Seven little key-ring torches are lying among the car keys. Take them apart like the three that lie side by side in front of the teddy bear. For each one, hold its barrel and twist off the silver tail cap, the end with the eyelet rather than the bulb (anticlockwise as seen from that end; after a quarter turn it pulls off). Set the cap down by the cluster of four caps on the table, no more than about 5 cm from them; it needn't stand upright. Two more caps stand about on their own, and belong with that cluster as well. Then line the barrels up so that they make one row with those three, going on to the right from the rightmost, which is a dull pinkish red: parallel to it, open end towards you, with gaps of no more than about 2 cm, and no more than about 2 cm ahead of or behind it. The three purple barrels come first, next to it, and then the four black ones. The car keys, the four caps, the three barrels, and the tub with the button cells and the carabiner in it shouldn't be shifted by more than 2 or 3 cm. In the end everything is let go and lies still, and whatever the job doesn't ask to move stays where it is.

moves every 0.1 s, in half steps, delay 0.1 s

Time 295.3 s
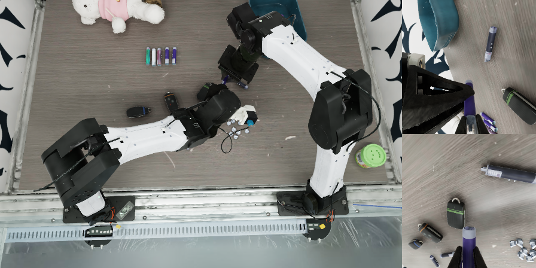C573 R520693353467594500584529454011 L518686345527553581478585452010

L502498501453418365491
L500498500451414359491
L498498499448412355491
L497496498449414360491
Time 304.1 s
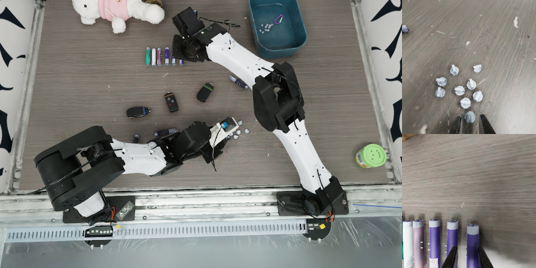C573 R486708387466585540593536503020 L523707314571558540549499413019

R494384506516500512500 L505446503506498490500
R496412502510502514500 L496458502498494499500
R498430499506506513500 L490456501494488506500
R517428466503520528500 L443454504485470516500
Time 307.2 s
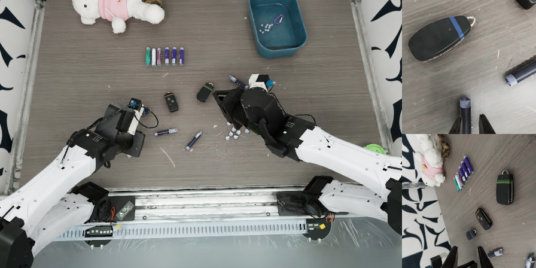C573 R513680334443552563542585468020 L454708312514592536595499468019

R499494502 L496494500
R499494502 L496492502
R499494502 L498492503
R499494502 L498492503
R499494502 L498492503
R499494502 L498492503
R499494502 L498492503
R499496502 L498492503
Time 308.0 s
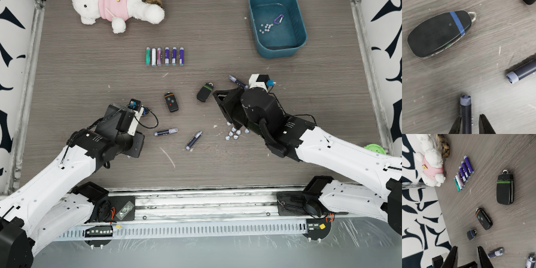C573 R513680334443552563541585468020 L453708311513593535595499469019

R499496502 L500492504
L500492504
L501496503
hold
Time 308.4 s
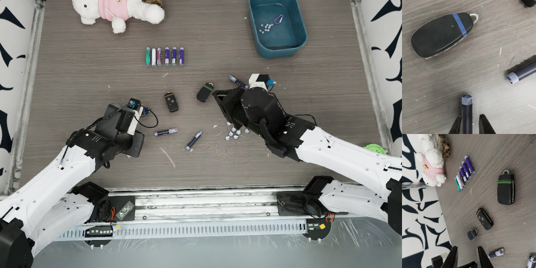C573 R513679334442551564541585468020 L453707311513592536595499469019

hold
L499504502498498499521
L498510503497498501521
L498514503496498502512
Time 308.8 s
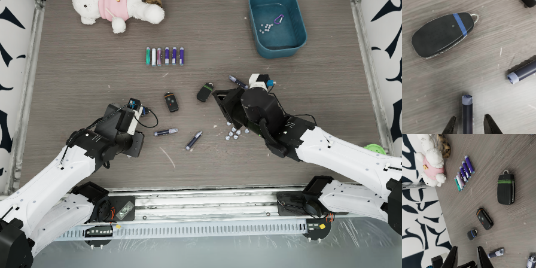C573 R513679334442551564541585468020 L453707311512593536595499470034

L498518503
L497520505496498502500
L498518506
L496520502496500502500
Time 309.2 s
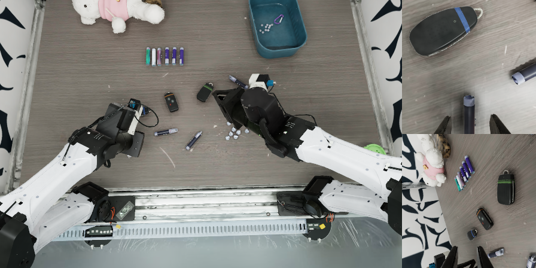C573 R513679334442551564541585468020 L452709311511594534596499471040

L497522498493500503500
L496522495493500503500
L497524493492500505500
L497524493492500505500
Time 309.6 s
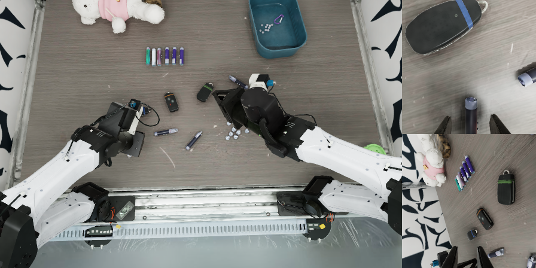C573 R513679334442551564541585468020 L452711311509595531596500471040

L497524493493500503500
L497524493492502502500
L498524492491502503500
L497524491491502503500
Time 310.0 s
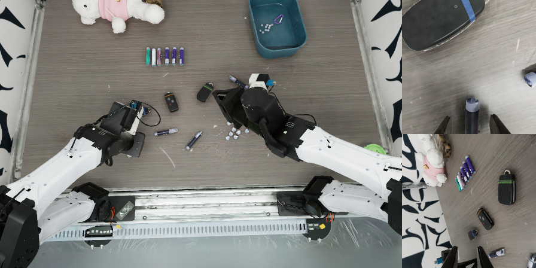C573 R513679334442551564541586468020 L451713311508596528596501472040

L498524489491502503500
L496524488491502503500
L500500500500500500500
hold
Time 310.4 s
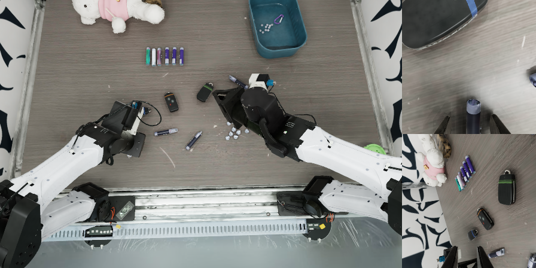C573 R513679334442551564541586468020 L451714310507596526596501472040

hold
hold
R490508512500500500522 L498502499500500500460
R478516524500500500522 L498502499500500500460
R468526534501500498512 L498502499500500500482
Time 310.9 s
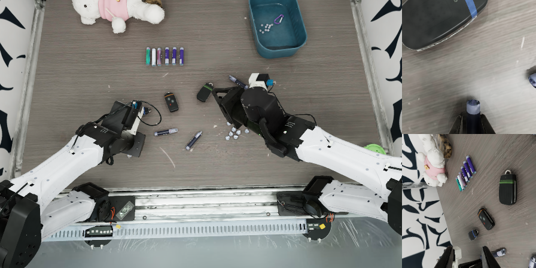C573 R512679335442551564540586468036 L451714311507596527596501472015

R466534538 L499502497500500500490
R478524526 L499502497500500500490
R488512516 L499502497500500500490
R496504507 L505478508510500495490
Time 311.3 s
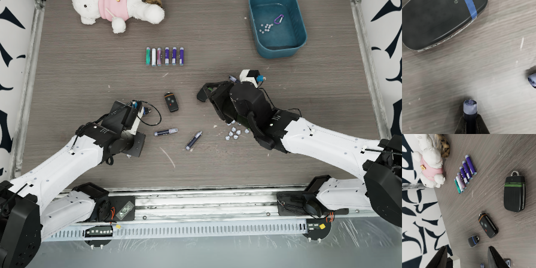C573 R507682339442551564541585468041 L451714311507596527596501472011

R500506504 L509452520524500489490
R501510503 L511430524534500484490
R501512503 L511422524538500482490
R501512503 L506442513521496485490
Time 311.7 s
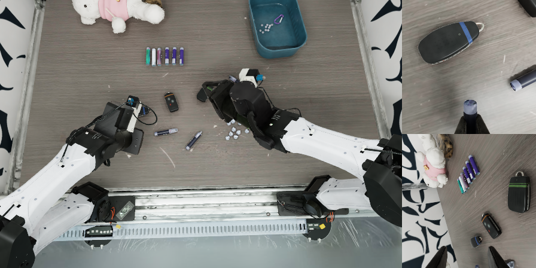C573 R507682339442550564540586469041 L453705314513590541596498472011

R502512504 L502464504506494490490
R502512504 L515476510487474472490
R502512501 L532472521480454454490
R502512501 L568472549469436433490
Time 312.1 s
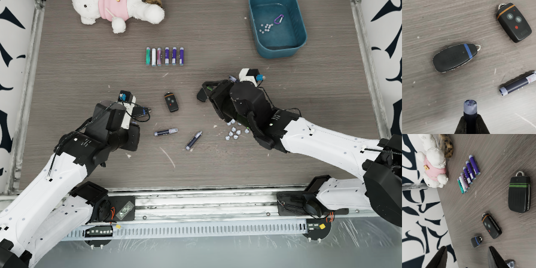C573 R507682339442550564540586469041 L454698316517586547597492479011

R502512501 L599478568462424423490
R502512501 L624484589459422419490
R502512501 L636486599461422420490
R502512501 L644482602462426423490
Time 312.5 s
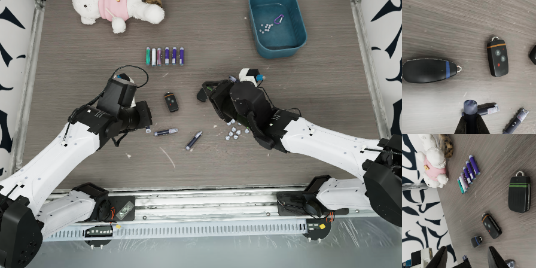C573 R507682339442550564540586469041 L466697326528588539590463521011

R502512504 L643484606459428426490
R502512504 L634486598456432431490
R502512501 L624488584455438438490
R500512500 L596490557460452451490
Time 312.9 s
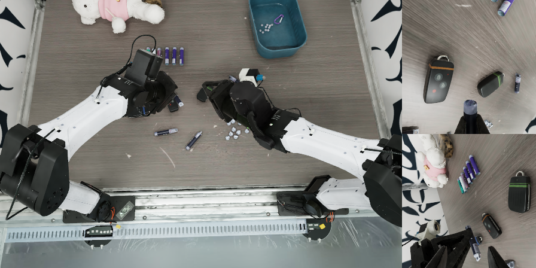C573 R507682339442550564540586469041 L486695343541584535561446558011

R500512500 L572492537468464461490
R502512501 L543500514478478474490
R502512501 L529504502486490484490
R502512501 L523508498491498492490
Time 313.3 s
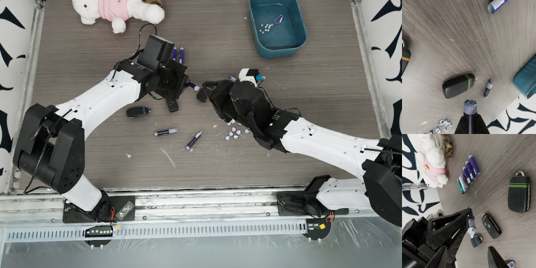C573 R507682339442550564540586469042 L494693350548581533538446575011

R502510501 L522508500494502494490
R502510501 L520508499496504495490
R500510500 L518510497498504496490
R500510500 L518510497498504496490
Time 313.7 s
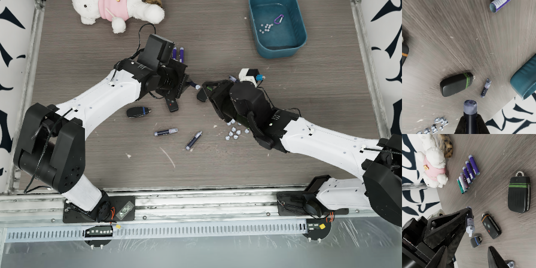C573 R507682339442550564540586469041 L495693350549580533535447577011

R500510500 L517510496498506496490
R502510501 L517510496498506496490
R502510501 L518510497498506496490
R500508500 L517510496498506499490
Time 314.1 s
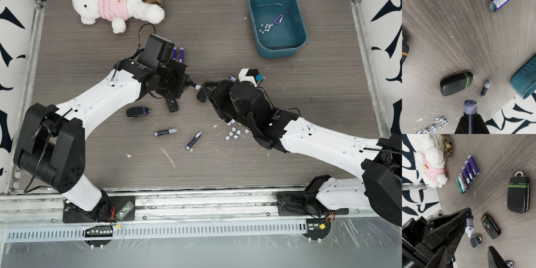C573 R507682339442550564540586469041 L495693350550580533535447577011

R500506500 L517510496
R500506500 L516510498
R500506500 L516510498
R500506500 L516510498
R500506500 L516510498
R500506500 L516510498
L514510497
L510504499
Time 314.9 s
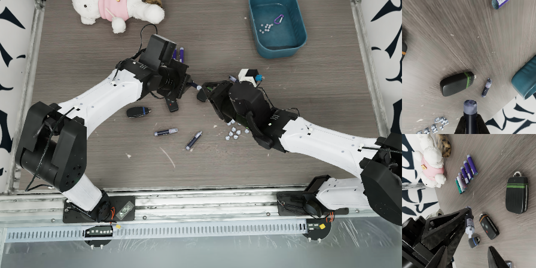C573 R507683339442551564541586469042 L496694350550581532536448577011

L506500502
L505498503
L503498502
L503498502
L503498502
L503498502
R494510506495502504500 L502502501
R488518511492506509500 L498504499500500500490
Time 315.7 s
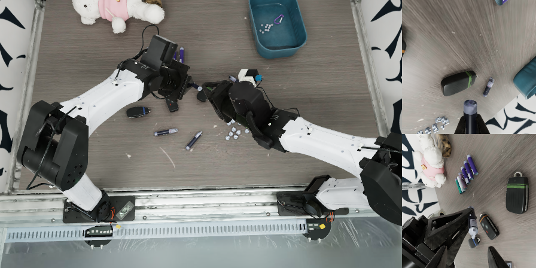C573 R507683340442551564541586469042 L496694350550581531536448577011

R483520515490508512500 L498504499
R482514517488510516500 L497504498
R481504519491512518500 L497504498
R481500519491512518500 L497504498
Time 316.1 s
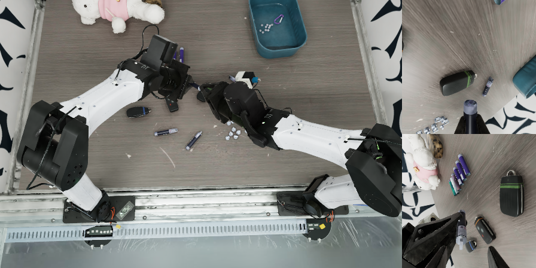C573 R505688341443553563539585464042 L497694350550581531536448577011

R487498513493508515500 L497506498
R492494509495506511500 L497504498
R495492504497504508500 L498504499
R495492504498504506500 L498504499
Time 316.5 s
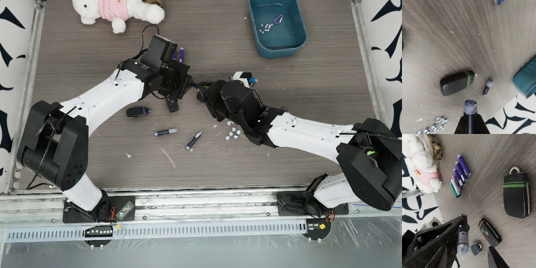C573 R503689343443552563534585460042 L497694350550581531536448577011

R496494502497504505500 L498504499
R498494503 L497504498
R500496504 L497504498
L497504498
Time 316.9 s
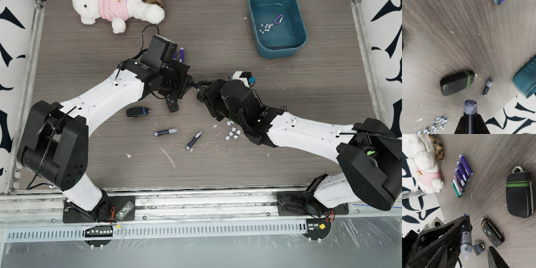C573 R503688343443551564533586460042 L497694350550581531536448577011

L498504499
L498504499
L497504498
L498504499
L498504499
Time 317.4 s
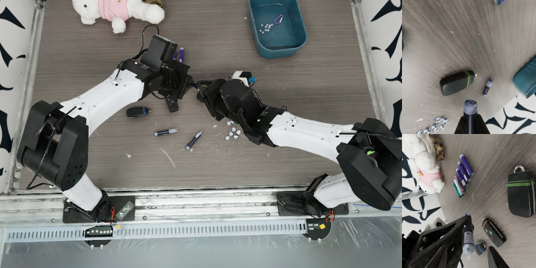C573 R502688343442551564531586459042 L497694350550581531536448577011

L497504498
L498504499
L497504498
L498504499
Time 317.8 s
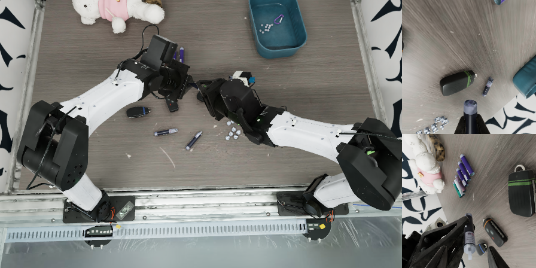C573 R502688343442551564530586459042 L497694350550581531536448577011

L498504499
L498504499
L498504499
L498504499
L498504499
L498504499
L498504499
L498504499
L498504499
R500500500500500500460 L498502499
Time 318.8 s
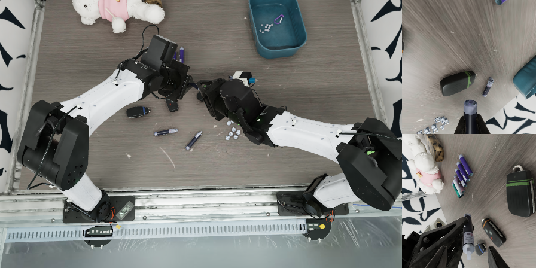C573 R503688343443552564531586458042 L497695350550581531536448577011

R500500500498500499460
R500500500498500499481
L498502496
L498502496
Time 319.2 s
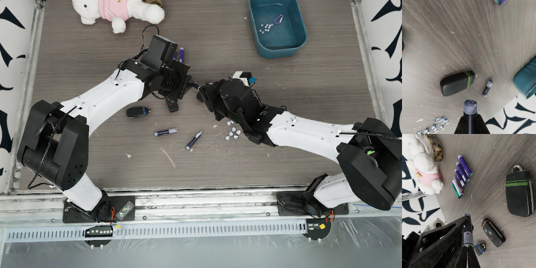C573 R503688343443552563531585458002 L497695350550581531536448577011

L498502499
R500498500513488487498
R500500500526476471498
R500500500550454444499 L498502496
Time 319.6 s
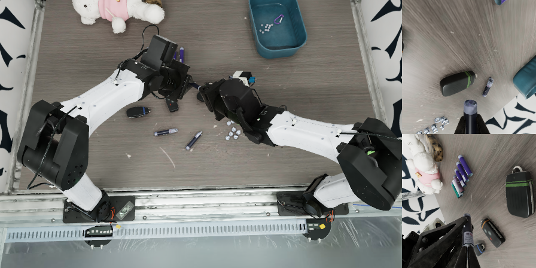C573 R503688343443552564534585460002 L497695350550581531536448577011

R500500500569438423499 L498502496
R500500500585424405499 L498502496
R499502497594414391499 L498504496
R500504496601408384499 L497504493
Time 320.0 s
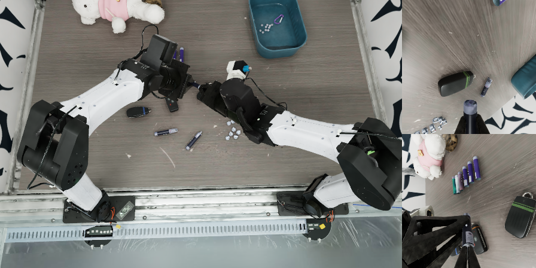C573 R503688344443552564566575498002 L497694350551580532535447578011

R500504496603406381499 L497504493
R504502493598410385499 L498504492
R505502492592414390499 L498504492
R512496484569436418499 L498504492
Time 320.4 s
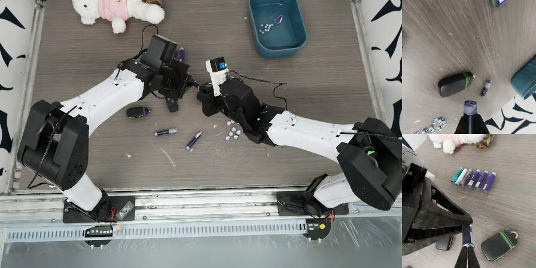C573 R502687344443552563581521555002 L496694351550580532534447578011

R521490475547456442499 L501504491
R533482464527474465499 L501502491
R541476458516486479499 L498504492
R543476456501492484499 L489508514504506512490
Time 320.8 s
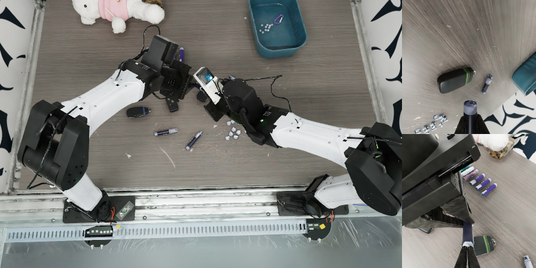C573 R504685341443554562567486573002 L499694349553579530536447577011

R540478457491496485499 L477514540511512524490
R557510430467498474499 L476514582523528538490
R577536407449500465499 L478508616532542549490
R595566382438504460499 L476504637536556559490
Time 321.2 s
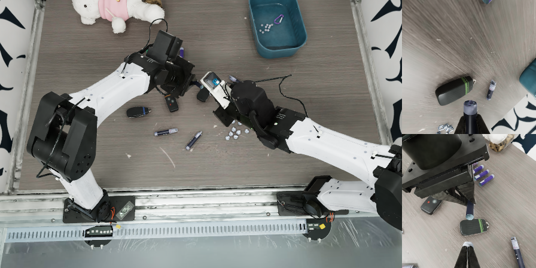C573 R511682335448562559565483574002 L498697356548583529549447569011

R605592366432506458499 L469508637536564566490
R603616366428508456499 L463524624531576577490
R598628370427510455499 L457538611528586587490
R573614397435510461499 L458548566517576580490
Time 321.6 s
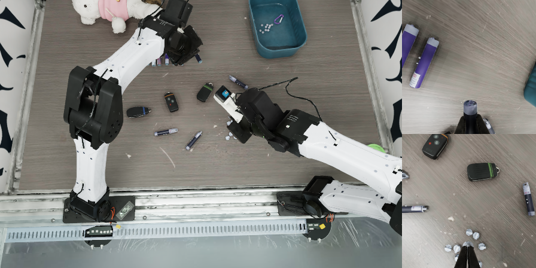C573 R525692321465584541566491575002 L498698381534588535581454537011

R551594421443510466499 L458552525508564569490
R529558447461506480499 L458536495500540548490
R513524465477504492499 L471514493500522529490
R502502478489502502499 L479500499502510516490
